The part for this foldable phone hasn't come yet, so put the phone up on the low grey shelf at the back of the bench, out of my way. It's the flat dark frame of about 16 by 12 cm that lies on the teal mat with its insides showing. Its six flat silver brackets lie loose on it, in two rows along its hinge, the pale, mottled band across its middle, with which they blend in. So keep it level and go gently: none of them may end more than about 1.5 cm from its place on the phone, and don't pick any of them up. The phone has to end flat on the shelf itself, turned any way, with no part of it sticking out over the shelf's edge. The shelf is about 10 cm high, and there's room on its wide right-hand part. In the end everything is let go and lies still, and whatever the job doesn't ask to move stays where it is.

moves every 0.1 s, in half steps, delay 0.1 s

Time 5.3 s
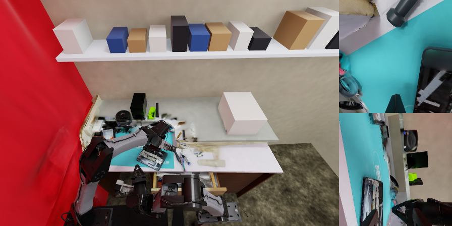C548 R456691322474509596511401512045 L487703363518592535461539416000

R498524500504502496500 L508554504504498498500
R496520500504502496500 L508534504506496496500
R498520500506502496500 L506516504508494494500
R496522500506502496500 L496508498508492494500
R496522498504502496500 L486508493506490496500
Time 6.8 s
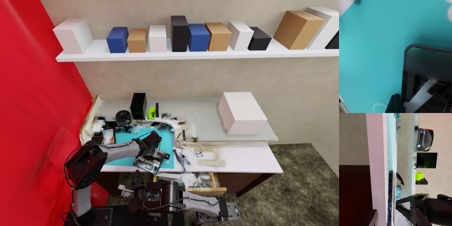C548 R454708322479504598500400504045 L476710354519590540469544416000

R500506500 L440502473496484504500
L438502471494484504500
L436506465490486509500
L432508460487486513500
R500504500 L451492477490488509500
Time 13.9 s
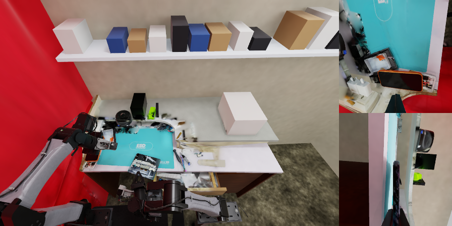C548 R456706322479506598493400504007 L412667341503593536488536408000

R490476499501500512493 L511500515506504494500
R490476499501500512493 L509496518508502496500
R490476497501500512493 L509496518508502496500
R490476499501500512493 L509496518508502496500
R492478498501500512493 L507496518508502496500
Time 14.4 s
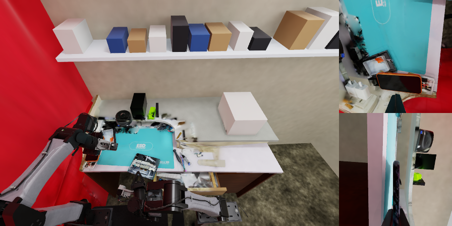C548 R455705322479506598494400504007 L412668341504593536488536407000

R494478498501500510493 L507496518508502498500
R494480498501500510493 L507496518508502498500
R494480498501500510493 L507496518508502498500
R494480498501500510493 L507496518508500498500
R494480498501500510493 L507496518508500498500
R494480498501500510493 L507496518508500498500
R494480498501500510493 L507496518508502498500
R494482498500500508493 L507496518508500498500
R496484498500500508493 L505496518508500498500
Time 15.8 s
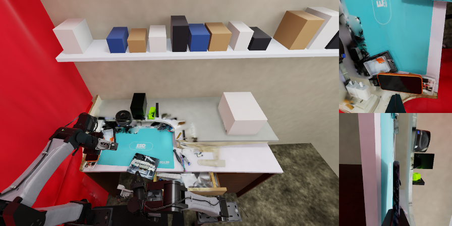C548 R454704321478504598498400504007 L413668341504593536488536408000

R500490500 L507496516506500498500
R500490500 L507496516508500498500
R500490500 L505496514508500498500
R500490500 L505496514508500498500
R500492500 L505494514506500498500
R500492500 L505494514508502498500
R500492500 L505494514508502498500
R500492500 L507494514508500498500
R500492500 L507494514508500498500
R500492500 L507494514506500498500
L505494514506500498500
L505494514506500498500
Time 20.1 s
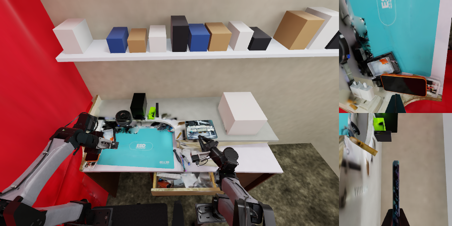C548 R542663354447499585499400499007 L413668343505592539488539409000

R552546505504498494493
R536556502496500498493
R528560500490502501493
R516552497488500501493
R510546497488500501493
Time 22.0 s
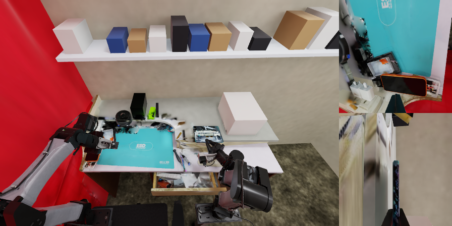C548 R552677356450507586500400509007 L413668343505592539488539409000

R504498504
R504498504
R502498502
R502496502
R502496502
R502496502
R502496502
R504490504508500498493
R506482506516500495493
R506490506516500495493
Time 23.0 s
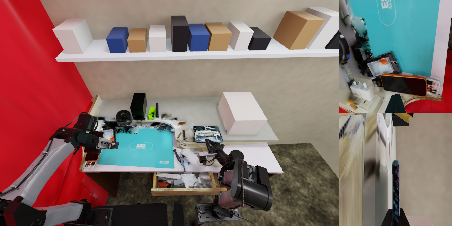C548 R552677357450506587500400507007 L413668343505592539488539409000

R506496504516500495493
R504508500508500498493
R500516498502500500493
R498520494498500502505
R498524492492500504500
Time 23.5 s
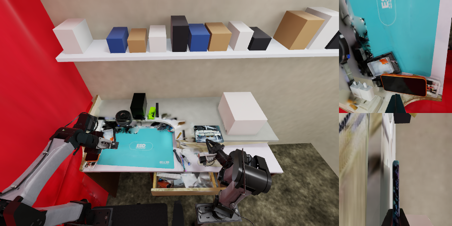C548 R553680358451505587499400505007 L413668343505592539488539409000

R495522490490500505507
R495518488490500507500
R495520488490498507509
R495520488490498507500
R495528488486500507514
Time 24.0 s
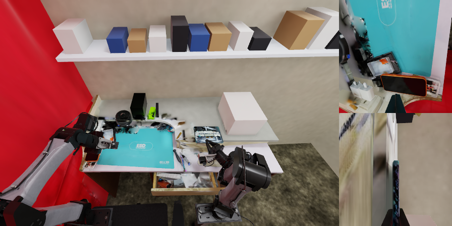C548 R553682358451506587500400507008 L413668343505592539488539409000

R493532486482500509500
R493528486484500507508
R493526486486498505500
R493526486486498501515
R493526486486498499515
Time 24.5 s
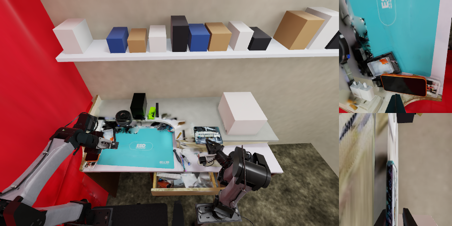C548 R553682358451507587499400507027 L413668343505592539488539409000

R493520486488500499522
R493520488488500499515
R493522490488500499508
R493524490488500501500
R495526490486500503500
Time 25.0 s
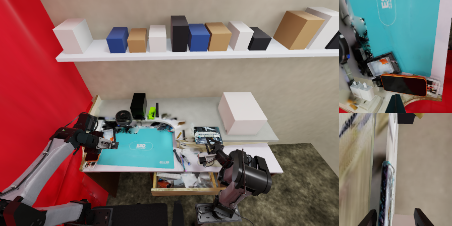C548 R553681358451506587494400504049 L413668343505592539488539409000

R497526490484500505500
R497526490484500505500
R496526492484500505500
R494526492484500507500
R496526492486500507500
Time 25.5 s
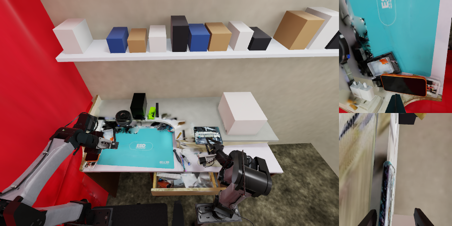C548 R553681358451507587493400504049 L413668343505592539488539409000

R498524492486500507500
R498524492486500507500
R496524492486500507500
R496524492486500507500
R496524492486500507500
R496524492486500507500
R496524492486500507500
R493546474469502516507
R490570459451504525507
R491586442438508531510
R492604430426514536506
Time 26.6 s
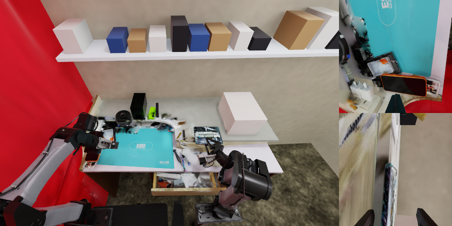C548 R552682355451512586496401511058 L413668343505592539488539409000

R496602426426520534500
R498598426430522532500
R498592426435526526500
R498592428439528519500
R500584434443530515500
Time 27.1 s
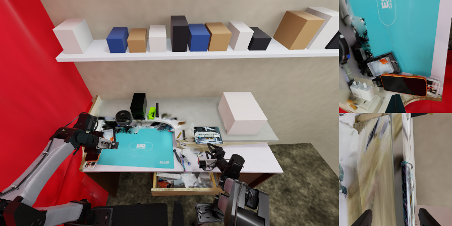C548 R554686348461526588505405530060 L413668343505592539488539409000

R507578440445530511500
R505578442440528509493
R505578446436526509493
R503572448428524510483
R505568446424524510487
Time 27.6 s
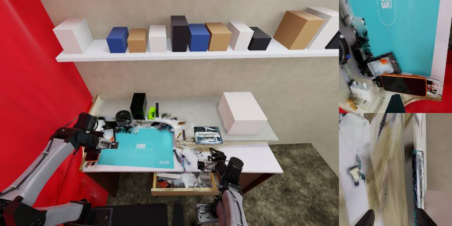C548 R557688342476541588509411544049 L413668343505592539488539409000

R505562442418522508481
R507554438416520505487
R505544438414516503482
R502538436414514501488
R498534434412510497484
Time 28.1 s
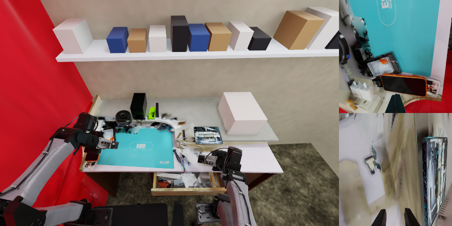C548 R559687340484570569513432572019 L413668343505592539488539409000

R498530434412508495490
R498524432411504491491
R502520430411502489500
R502514426411500485494
R504508426413498483500
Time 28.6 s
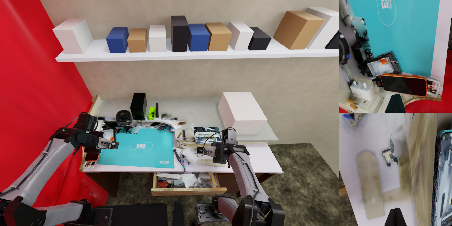C548 R560686341490593536509465593000 L413668343505592539488539409000

R502504430415496481500
R502500434415494479500
R499500448427494482500
R496500460437494485500
R496502462451496491500
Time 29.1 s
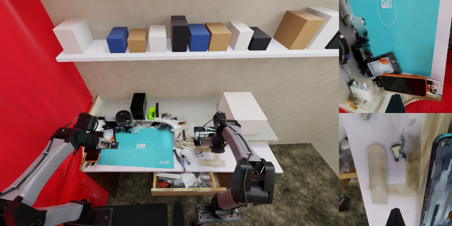C548 R559684346500600506501494600000 L413668343505592539488539409000

R494504468462498496500
R496506460466500498500
R496506456468502498500
R494510470480502501500
R493510486490500503500
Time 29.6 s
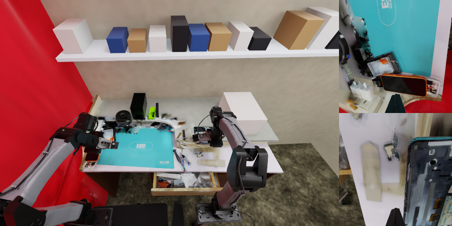C548 R559683351501600503500497600000 L413668343505592539488539409000

R495512484490500503500
R495512480488500503500
R496512470484500501500
R496512464480500501500
R496512462480500501500
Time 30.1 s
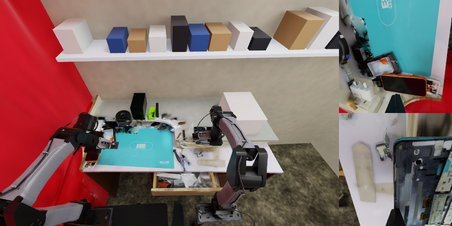C548 R559683354501600507500493600000 L413668343505592539488539409000

R496512462480500501500
R496512462480500501500
R496512460480500501500
R496512460480500501500
R496512462480500501500
R496512462480500501500
R496512462480500501500
R496512462480500501500
R496510460478500501500
R496506458478500501500
R496502458480500501500
R496496458480500501500
R495496454478500501500
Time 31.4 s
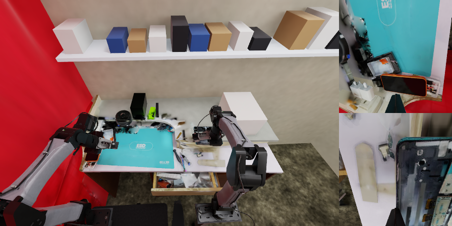C548 R559683353501600504500496600000 L413668343505592539488539409000

R495496450476500501500
R495502450476500501500
R495502452476500501500
R496506460480500501500
R496508468482500501500
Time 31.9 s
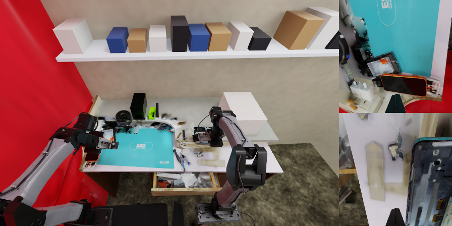C548 R559683349501600498500502600000 L413668343505592539488539409000

R497510476486500501500
R497512482486500501500
R497510482488500501500
R497510484490500501500
R497504484492500500500
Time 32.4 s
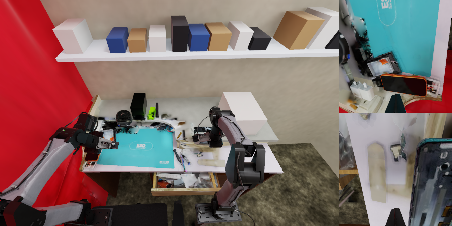C548 R559684349501600495500505600000 L413668343505592539488539409000

R497504484492500500500
R497504484492500500500
R497504484492500500500
R497504484492500500500
R497504484492500500500
R497502484492500500500
R497502484492500500500
R497500484492500502500
R497500486494500500500
R497500486494500500500
R497500486494500500500
R497500486494500502500
R497500486
R497500486
R497500486494500500500
R497500486494500500500
R497500488
R497500488
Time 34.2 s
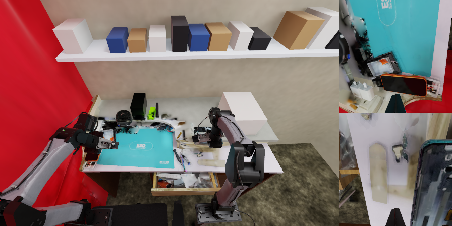C548 R558685348501600494500506600000 L413668343505592539488539409000

R497500490
R497500490
R497500490
R497500490
R497500490
R498500492
R500500494
R500500496
hold
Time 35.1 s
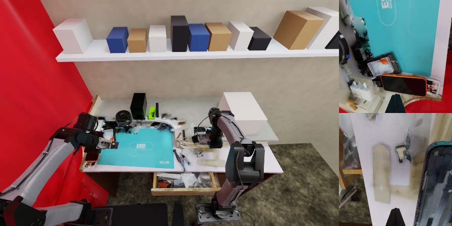C548 R558685347501600492499508600000 L413668343505592539488539409000

hold
hold
R500498502502502502514
R500496504502502502507
R500492508504502502512
R501490512506500502506
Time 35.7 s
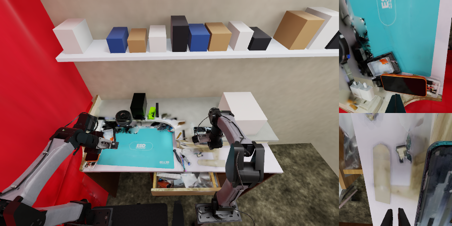C548 R558685347501600492500508600008 L413668343505592539488539409000

R501488514506500502521
R501488514506500502516
R501490514504500502524
R501494512504500502516
R501496512504500502525
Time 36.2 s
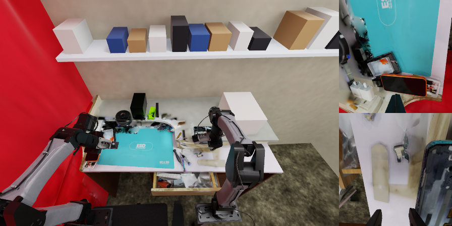C548 R558684348501600493500507600044 L413668343505592539488539409000

R501496514504500502517
R501496516504500502521
R499496520506500502513
R501494522506500502515
R501494524506500502508
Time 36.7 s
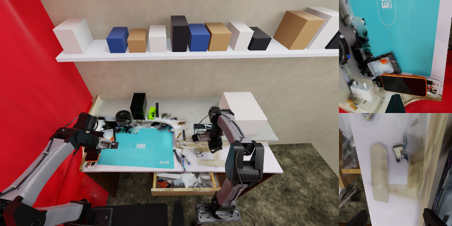C548 R558684349501600492500508600076 L413668343505592539488539409000

R499496526506500502512
R501496524506500502508
R501496524506500502509
R499496522506500502505
R499496520506500502500
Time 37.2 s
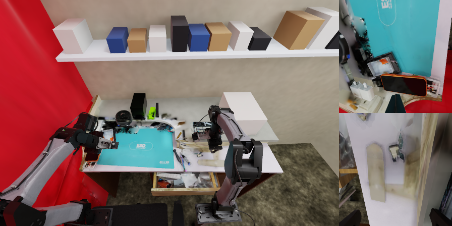C548 R558684351501600492500508600090 L413668343505592539488539409000

R499498522508500502500
R501498522508500502500
R501498522510500501500
R499498522510500501500
R499498522510500501500
R499498522510500501500
R499498522510500501500
R501498522510500501500
R501498522508500502500
R499498522508500502500
R499498522508500502500
R501498522510500501500
R501494512510502501492
R500490502510502501492
R500478508518502501487
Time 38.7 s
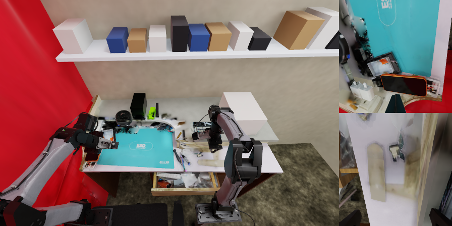C548 R558684351501600493500507600084 L413668343505592539488539409000

R501468510526504501491
R500446504536504502495
R500432498544504502500
R499418490552504501500
R499412486556504503500
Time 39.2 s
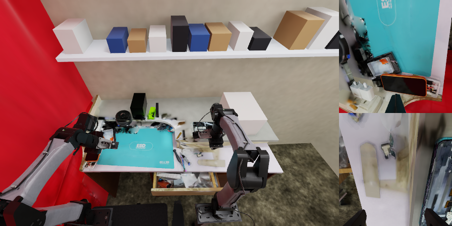C548 R558675351501599512501488599075 L413668343505592539488539409000

R499420484552502503500
R499428486546502501500
R499454490528500500500
R502474492514498499500
R502490498508498500500
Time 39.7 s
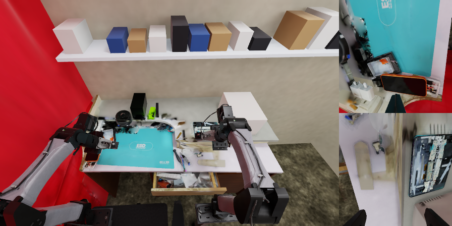C548 R558663347501594533501467594075 L413668343505592539488539409000

R502492500
R502492500
R502492500
R502492500
R502492500
R500492500
R500494500
hold
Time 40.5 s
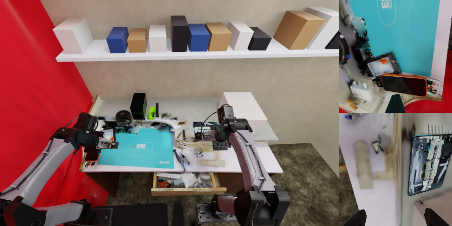C548 R558661346501594535500465594075 L413668343505592539488539409000

hold
R498502504
R498502504
R500500504
R500500504
R500500504
R498500504
R498498506
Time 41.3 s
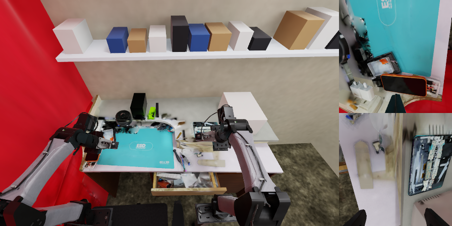C548 R558662346501594534500466594075 L413668343505592539488539409000

R498498506
R500498506
R500498506
R498498506
R498498506
R498498506
R500498506
R500498506
R500498506
R498498506
R498498506
R498498504
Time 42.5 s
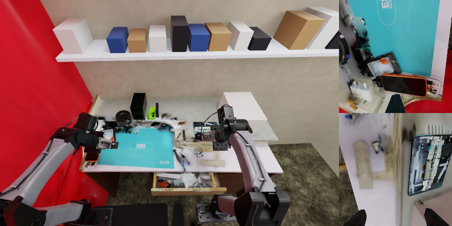C548 R558662346501594535500465594075 L413668343505592539488539409000

done
